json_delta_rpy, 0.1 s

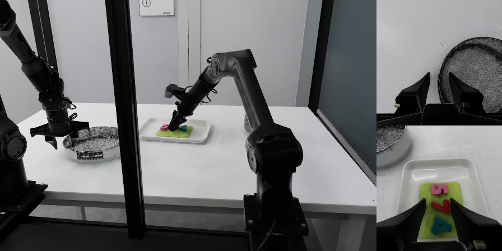R 463 -9 34, 4 57 -82, 100 -9 -1, 48. L 259 306 36, 43 21 -88, 43 -90 0, 43. Camera -580 -208 442, 92 13 -36, 13 -99 -1

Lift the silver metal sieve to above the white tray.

{"right": {"position": {"x": -10.1, "y": 4.5, "z": 9.6}, "rotation": {"roll": -0.7, "pitch": -3.3, "yaw": -1.0}, "grip": 0.54}, "left": {"position": {"x": -0.1, "y": 0.4, "z": 0.1}, "grip": 0.00}}
